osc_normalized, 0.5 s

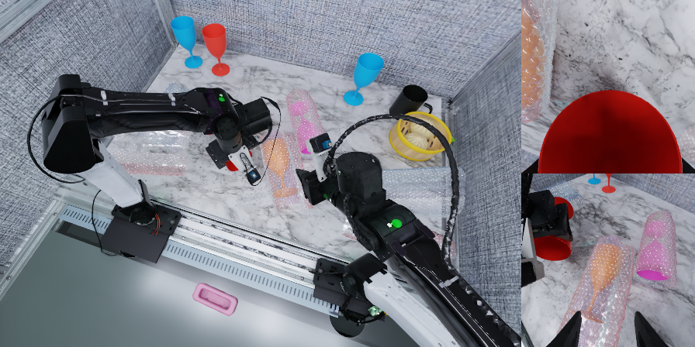R 200 -109 183, 58 58 -57, 70 -71 0, 49. L 229 103 101, 23 9 -97, -78 62 -13, 79. Camera -91 -80 710, 41 13 -90, 30 -95 0

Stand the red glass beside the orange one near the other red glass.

[-0.290, 0.096, -0.106, -0.013, -0.007, -0.126, -0.08, 0.177, 0.066, 0.082, -0.175, -0.067, 0.190, -0.44]
